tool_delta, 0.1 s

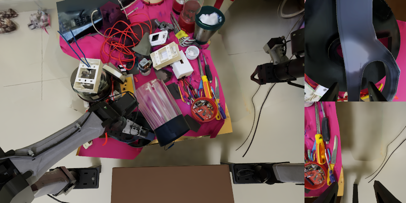R 421 542 265, -3 96 29, 99 0 11, 59. L -109 683 88, 11 99 -3, -32 1 -95, 47. Camera 730, 1 96 29, 100 -1 0

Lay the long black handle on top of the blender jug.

R500500500500500500501 L500499507499500499501
